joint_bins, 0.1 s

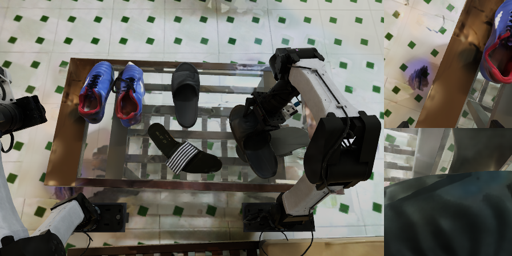R joints 3 104 79 -83 -25 74, 253 -193 110, -32 40 -86, -93 -30 20, 61. L joints 26 67 70 -67 2 5, 242 389 218, 41 15 -90, 34 -94 0, 67. Camera -7 -10 850, 32 -1 -95, 0 -100 1

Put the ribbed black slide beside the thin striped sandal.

128 129 130 127 128 129 56 128 128 128 128 128 128 183
